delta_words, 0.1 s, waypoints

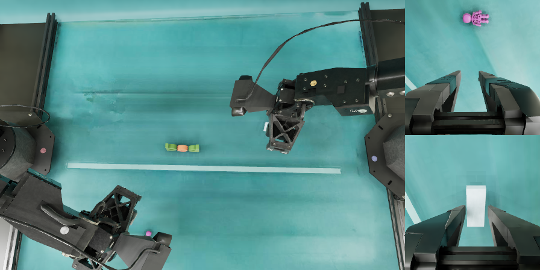R 169 651 200, -1 100 0, 24 0 97, 20. L -171 614 -23, -1 100 0, -44 0 -90, 17. Camera 692, -1 96 27, 100 1 0

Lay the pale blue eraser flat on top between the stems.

R left 46 up 24 near 2 tipnear 1 close 6 L down 1 tipaway 0 open 2
